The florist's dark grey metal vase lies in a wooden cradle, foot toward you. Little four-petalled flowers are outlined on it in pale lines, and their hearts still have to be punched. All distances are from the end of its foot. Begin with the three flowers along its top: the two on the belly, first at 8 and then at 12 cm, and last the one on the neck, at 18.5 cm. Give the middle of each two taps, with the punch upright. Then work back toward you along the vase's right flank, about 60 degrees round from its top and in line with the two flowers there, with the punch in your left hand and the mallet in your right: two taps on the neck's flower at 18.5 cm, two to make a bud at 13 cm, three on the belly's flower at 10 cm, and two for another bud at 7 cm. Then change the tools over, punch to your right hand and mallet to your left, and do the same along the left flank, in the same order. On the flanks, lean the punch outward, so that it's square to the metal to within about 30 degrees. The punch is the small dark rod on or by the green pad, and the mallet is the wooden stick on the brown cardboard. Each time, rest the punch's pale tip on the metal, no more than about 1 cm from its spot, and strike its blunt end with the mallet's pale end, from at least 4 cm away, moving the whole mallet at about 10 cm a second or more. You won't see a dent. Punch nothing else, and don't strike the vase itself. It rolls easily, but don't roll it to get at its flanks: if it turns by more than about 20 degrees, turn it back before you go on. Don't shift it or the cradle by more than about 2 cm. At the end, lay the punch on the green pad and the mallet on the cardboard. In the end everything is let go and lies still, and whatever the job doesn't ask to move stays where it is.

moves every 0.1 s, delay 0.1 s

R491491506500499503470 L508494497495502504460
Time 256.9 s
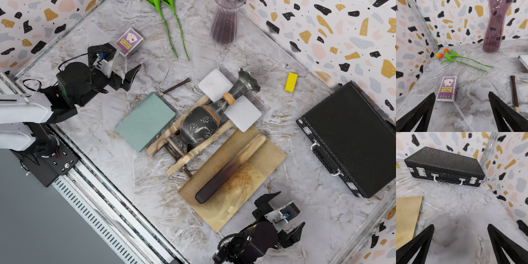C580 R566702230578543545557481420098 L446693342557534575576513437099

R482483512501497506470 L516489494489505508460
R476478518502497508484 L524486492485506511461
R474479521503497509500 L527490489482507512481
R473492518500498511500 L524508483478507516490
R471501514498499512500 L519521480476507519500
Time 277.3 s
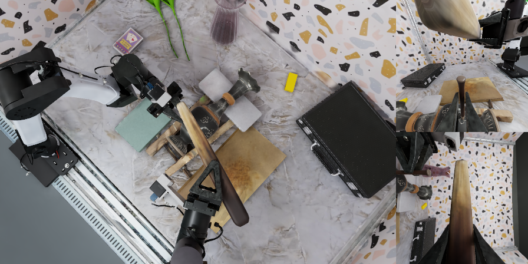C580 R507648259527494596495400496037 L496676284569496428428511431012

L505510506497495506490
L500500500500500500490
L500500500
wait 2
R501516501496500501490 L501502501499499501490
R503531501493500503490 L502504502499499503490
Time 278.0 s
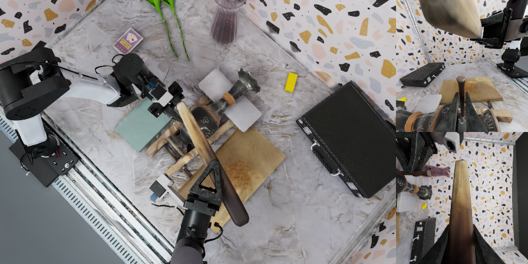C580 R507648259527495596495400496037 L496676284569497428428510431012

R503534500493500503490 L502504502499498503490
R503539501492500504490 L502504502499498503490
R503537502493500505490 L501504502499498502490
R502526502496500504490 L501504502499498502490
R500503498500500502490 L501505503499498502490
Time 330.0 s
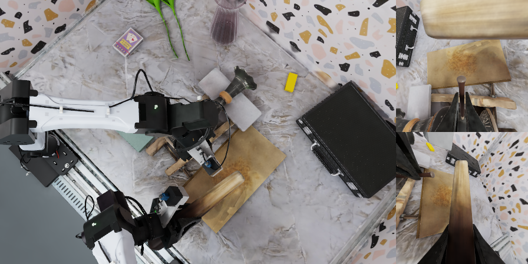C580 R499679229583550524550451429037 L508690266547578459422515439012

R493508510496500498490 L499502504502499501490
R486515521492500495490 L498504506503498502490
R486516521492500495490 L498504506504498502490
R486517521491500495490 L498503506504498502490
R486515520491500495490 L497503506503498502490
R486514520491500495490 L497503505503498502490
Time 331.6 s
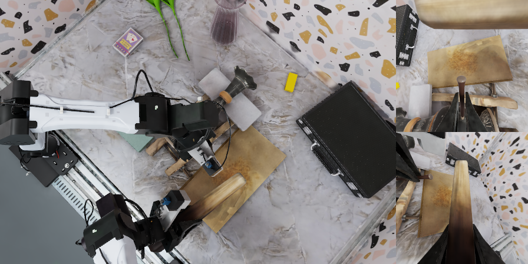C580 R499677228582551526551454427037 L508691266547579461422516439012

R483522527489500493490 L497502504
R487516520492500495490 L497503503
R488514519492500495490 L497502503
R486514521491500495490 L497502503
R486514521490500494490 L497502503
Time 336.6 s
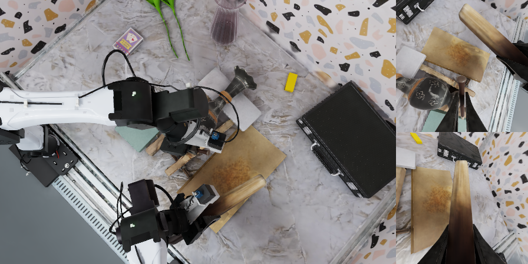C580 R511681230577561517548461422037 L497676268543582462466476409012

R503513522509502510490 L473502525500472515490
R503513523510502510490 L471506525500472516490
R503513524510502510490 L469510524500471517490
R503513525511501509490 L468512524500471517490
R502514526511501509490 L467512525501471517490
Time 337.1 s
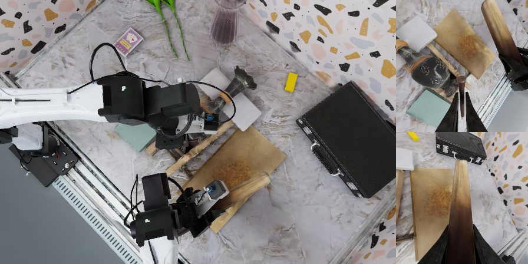C580 R514685234574566516547467418037 L491676273540587471498469405012

R503514527512501509490 L467512525501471516490
R503514529512501509490 L467513525502471515490
R503515529512500508490 L466514525502471515490
R503516530512500508490 L467515525503470515490
R503518531512500507490 L467516525503470515490
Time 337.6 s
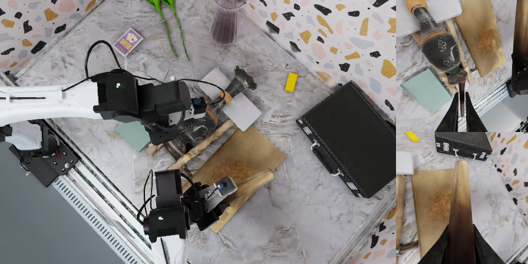C580 R518689237570569518547475415037 L482681279533592480533469411012

R504518532513500507490 L466518525504470514490
R504518533514500507490 L465520525505470514490
R504518533515500507490 L465521525505470514490
R504518535515500506490 L467521525506470513490
R504519536516499506490 L467524526506470512490
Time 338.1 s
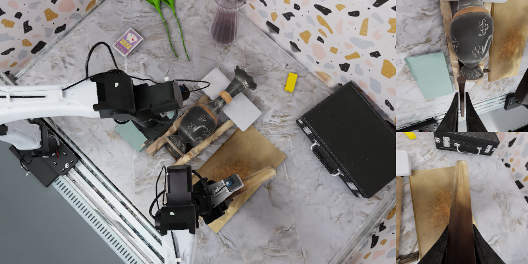C580 R521696240567571520546481413037 L473688283524596489564476427012

R505519537516499505490 L467525526507470511490
R506521537517499505490 L468529526508470510490
R505521537517499504490 L471529525509472509490
R503515535516499504490 L477522522508478507490
R501513533515498504490 L482519520508483506490
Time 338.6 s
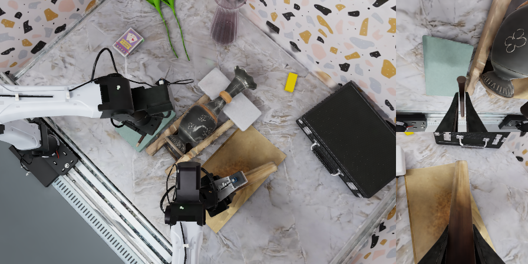C580 R524705244566572523545487412037 L464700288514599497586487451012

R501510532515499503490 L486518518507487504490
R500511529514499503490 L485519516507490505490
R500511527513499503490 L484519515506492506490
R500508526513499503490 L486516514506493506490
R500506526513499503490 L486516514506494506490
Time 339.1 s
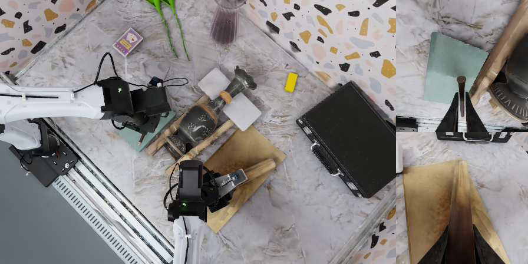C580 R525711246565571526545491411037 L462705291514599501591488461012

R500505525512499502490 L484516513506494507490
R500505524512499502490 L483517512505494508490
R500505523511499502490 L483518512505495508490
R500504523511499503490 L483518512505495508490
R500502523511499503490 L483515512505496508490
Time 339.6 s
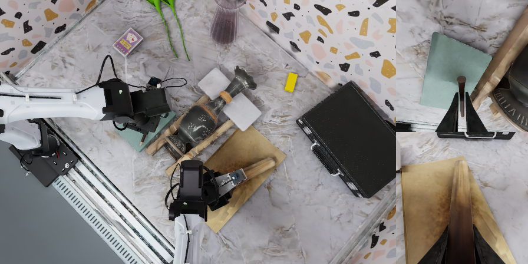C580 R525713247565571527546493411037 L462708291515599503593487465012

R500500522511499503490 L483512512505497508490
R500500521510499502490 L484510511505497508490
R499500521510499502490 L483510511504497508490
R499500520510499502490 L482510510504497509490
R499499519509499503490 L482510510504498509490
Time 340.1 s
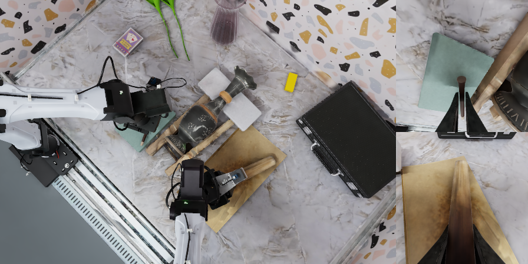C580 R525714249565570529545494411037 L462709292515599504593488466012

R498499517508499503490 L484508508504498508490
R498499514507499502490 L487505505503499506490
R497499512505499502490 L491502503501499504490
R497499509504499501490 L495500501
R498499505 L498500500
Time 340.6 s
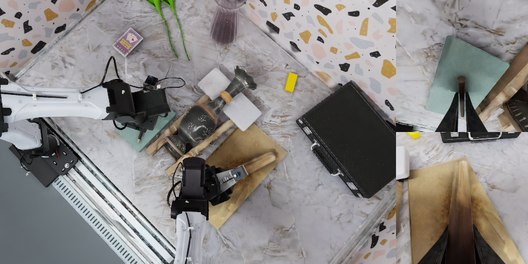C580 R526714252564569533546500411037 L458711294508599508595495468012

R498499503
hold
L502499499
L502499499
L502499499
L502499499
L502499499
L502499499
L502499499
L502499499
L502499499
L502499499
L502499500
hold
R501499500500500500532 L502499500500501499517
R501499500500500500532 L502499500500501499517
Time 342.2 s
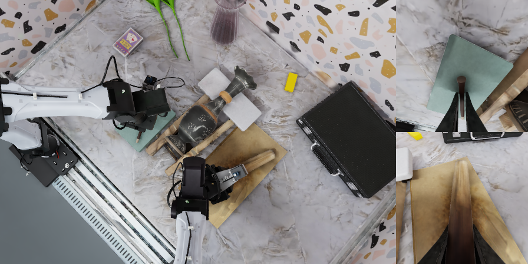C580 R525714253563569534546502411038 L458712294507599508595496468013

R501499500500500500527 L501500500500501500514
hold
hold
hold
R501478499499500500500 L501485498501501500500
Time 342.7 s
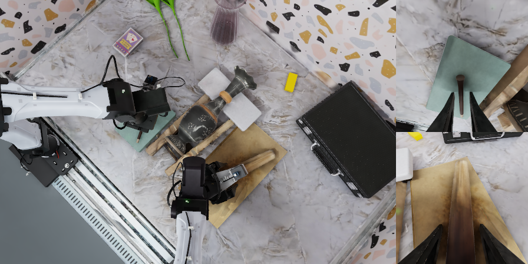C580 R525714253563569534546502411067 L458711294508599508595495468027

R502457498498500501500 L503468497501502499500
R506439494496499502500 L509455494503504498500
R510436486492499503500 L512448490504506497500
R515448472483498505473 L518449483507511496540
R516460462476497508473 L522452480510513496540
